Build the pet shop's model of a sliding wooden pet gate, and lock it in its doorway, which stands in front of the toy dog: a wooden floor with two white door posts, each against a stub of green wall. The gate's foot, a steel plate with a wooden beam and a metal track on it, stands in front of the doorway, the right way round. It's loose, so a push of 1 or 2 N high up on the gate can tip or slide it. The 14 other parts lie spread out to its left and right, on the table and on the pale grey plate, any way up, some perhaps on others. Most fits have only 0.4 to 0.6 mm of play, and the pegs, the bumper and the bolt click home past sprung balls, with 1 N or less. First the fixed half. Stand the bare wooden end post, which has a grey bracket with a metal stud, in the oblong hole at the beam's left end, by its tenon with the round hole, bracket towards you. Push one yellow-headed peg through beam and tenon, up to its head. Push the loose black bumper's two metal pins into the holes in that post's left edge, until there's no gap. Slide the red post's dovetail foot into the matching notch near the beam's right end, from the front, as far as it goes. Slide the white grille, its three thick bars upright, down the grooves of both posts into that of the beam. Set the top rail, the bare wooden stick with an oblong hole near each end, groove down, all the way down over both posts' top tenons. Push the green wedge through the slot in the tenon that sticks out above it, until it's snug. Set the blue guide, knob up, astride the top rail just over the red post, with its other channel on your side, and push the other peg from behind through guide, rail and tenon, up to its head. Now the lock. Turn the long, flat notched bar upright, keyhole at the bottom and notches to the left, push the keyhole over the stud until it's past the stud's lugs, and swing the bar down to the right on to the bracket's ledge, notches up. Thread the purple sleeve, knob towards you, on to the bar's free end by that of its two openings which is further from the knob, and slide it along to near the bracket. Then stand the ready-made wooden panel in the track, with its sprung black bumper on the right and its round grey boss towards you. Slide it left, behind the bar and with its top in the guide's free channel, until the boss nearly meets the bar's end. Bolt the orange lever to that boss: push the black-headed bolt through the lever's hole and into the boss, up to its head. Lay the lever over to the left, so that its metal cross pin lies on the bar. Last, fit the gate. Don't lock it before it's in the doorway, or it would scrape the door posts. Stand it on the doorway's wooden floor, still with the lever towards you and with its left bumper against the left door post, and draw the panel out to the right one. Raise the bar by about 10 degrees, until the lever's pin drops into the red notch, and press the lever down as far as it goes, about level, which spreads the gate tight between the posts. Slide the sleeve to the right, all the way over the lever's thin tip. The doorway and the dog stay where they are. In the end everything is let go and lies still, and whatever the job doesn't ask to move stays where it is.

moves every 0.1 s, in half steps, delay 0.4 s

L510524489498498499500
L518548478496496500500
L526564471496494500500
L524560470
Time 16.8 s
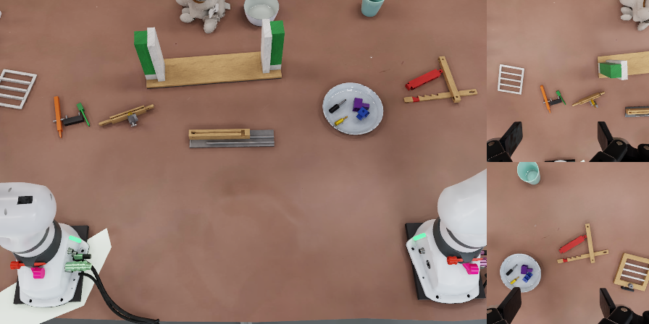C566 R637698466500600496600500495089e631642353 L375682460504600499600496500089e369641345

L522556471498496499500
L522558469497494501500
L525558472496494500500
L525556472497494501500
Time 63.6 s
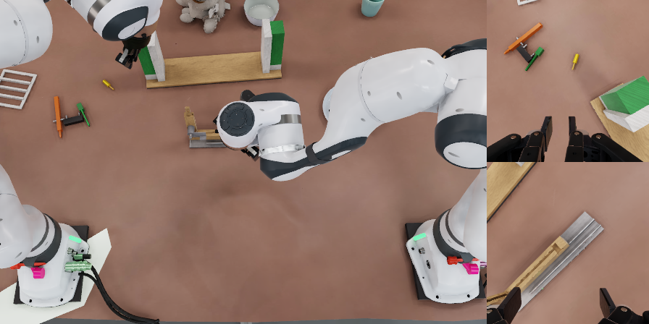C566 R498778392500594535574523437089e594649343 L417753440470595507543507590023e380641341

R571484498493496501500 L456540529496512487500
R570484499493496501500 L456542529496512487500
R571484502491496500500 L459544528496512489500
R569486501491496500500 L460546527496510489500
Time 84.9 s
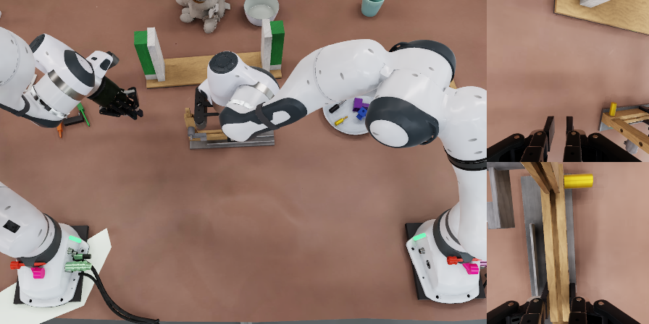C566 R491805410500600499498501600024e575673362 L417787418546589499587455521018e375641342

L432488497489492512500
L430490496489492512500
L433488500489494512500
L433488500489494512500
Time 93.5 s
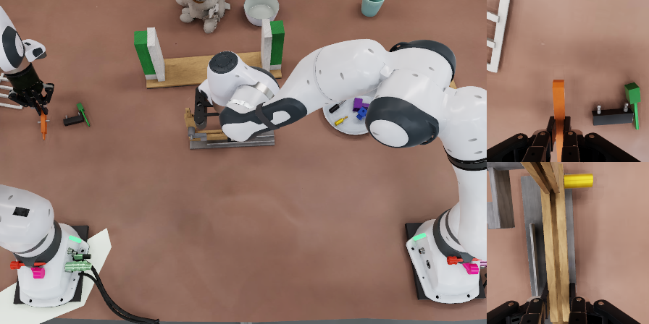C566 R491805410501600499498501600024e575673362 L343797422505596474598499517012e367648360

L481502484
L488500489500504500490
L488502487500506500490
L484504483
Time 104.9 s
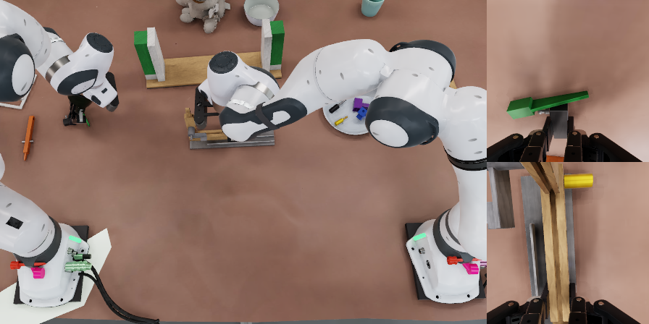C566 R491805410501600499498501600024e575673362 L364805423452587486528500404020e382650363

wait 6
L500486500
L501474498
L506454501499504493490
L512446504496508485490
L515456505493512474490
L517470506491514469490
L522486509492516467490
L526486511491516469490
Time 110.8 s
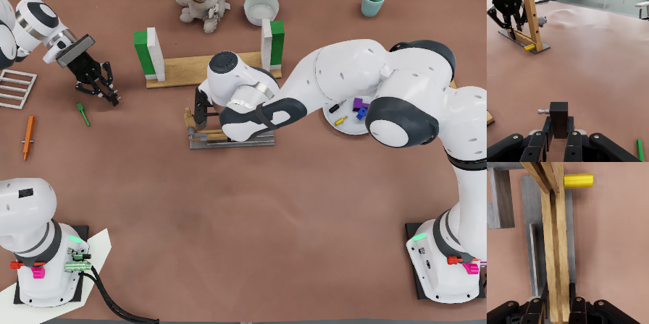C566 R491805410501600499498501600024e575673362 L396798438564550442433500426020e355680392

L505504503
L501504503
L499504502
hold
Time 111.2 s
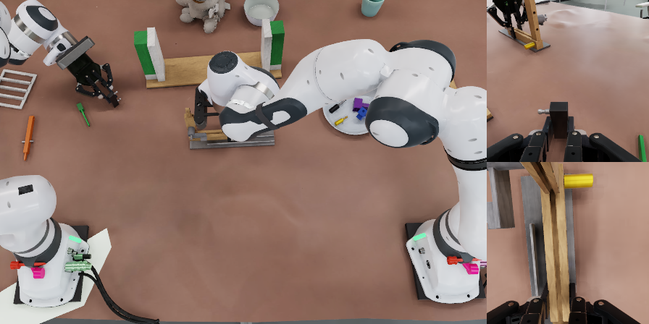C566 R491805410501600499498501600024e575673362 L396799438565549442433500426020e352682392

hold
hold
hold
hold
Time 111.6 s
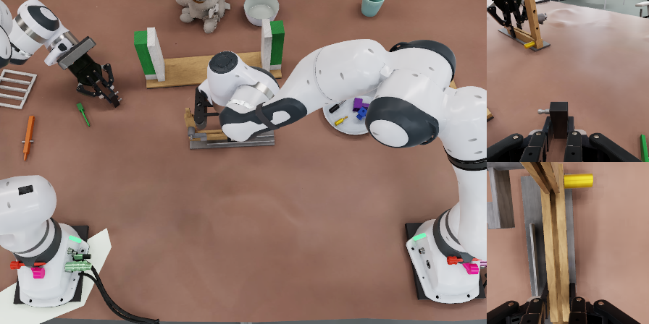C566 R491805410501600499498501600024e575673362 L396800438565549442433500426020e352682393

hold
L500500500500500500514
L500500500500500500510
L500500500500500500510
hold
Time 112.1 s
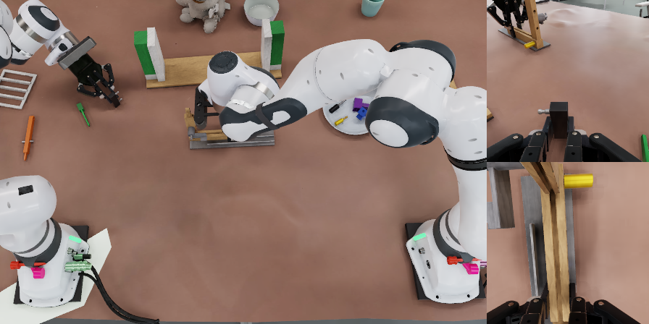C566 R491805410501600499498501600024e575673362 L396800438565549442433500426020e352682393

hold
hold
hold
hold
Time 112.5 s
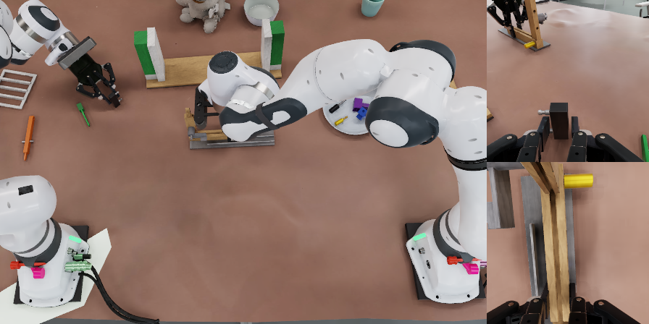C566 R491805410501600499498501600024e575673362 L396800438565549442433500426029e352682393

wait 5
L486490511
L473480522
L461470534
L458470535497498501500
L476482521490486506500e471506495
L491494504481474511500e472492488
L503500490481468511500
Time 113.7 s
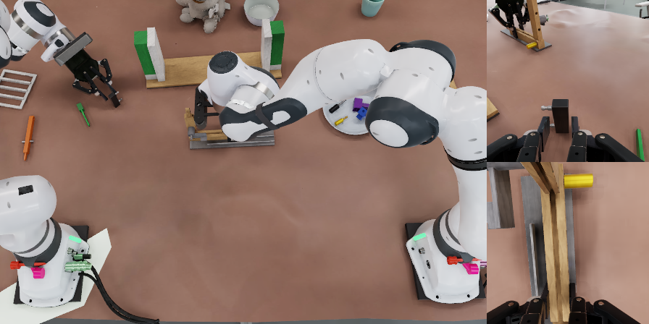C566 R491805410501600499498501600024e575673362 L392796442565549442433500426029e351683393

L503498490483468512500
L504492493483470512500
L504492493481470511500
L503490495479470510500
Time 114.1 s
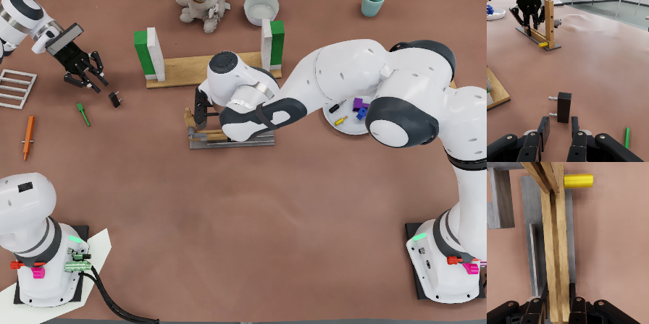C566 R491805410501600499498501600024e575673362 L388794444571547447446488417029e347682392

L502484492479470510500
L504478493479470510500
L502478492479470510500
L502480492479472507500
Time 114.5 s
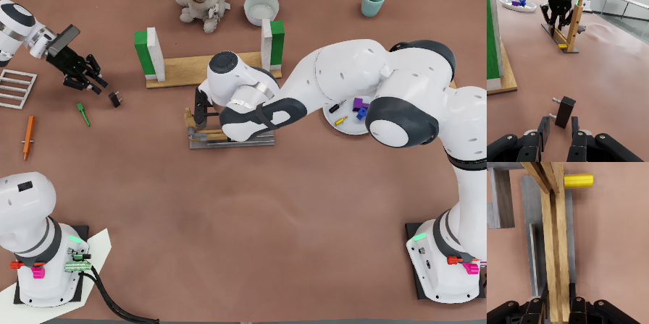C566 R491805410501600499498501600024e575673362 L389793443578546457467472410029e347677388

L502478492479472507500
L504484493479470507500
L502486492479470507500
L502490492477472506500
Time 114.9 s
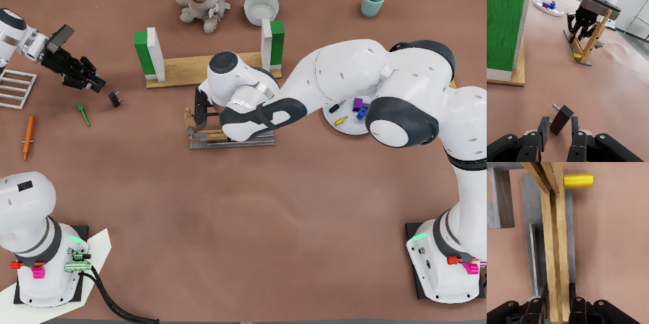C566 R491805410501600499498501600024e575673362 L389788443583545467488456411029e347670384

L501494494475472505500
L503498495475472505500
L502500492477472506500
L502500492476472503500
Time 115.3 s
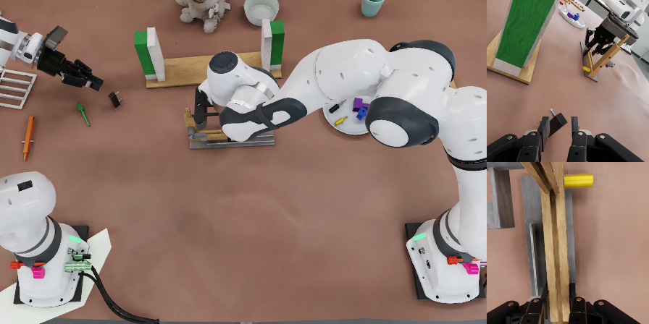C566 R491805410501600499498501600024e575673362 L389785442587544477509441420029e348665379

L502498492476472503500
L502500492476472503500
L502500492475472505500
L502500492474472503500
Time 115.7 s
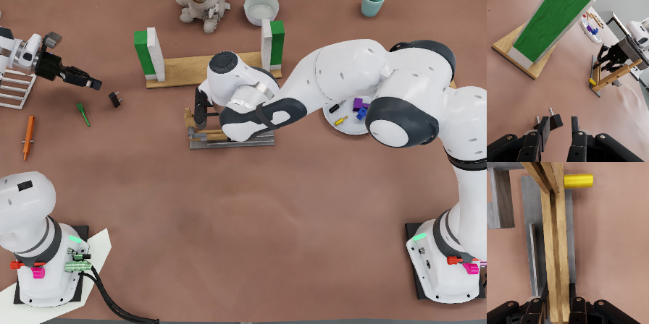C566 R491805410501600499498501600024e575673362 L390784441589543487526428436029e349662376

L504500493474472503500
L502500492475472501500
L502500492475474501500
L502500492475474501500
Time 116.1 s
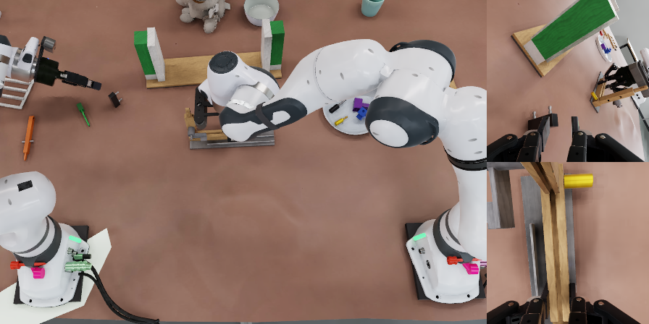C566 R491805410501600499498501600024e575673362 L390784440590544498538418457029e350658373

L501502494475472501500
L504500493475472501500
L503500490475474501500
L502500492473474500500
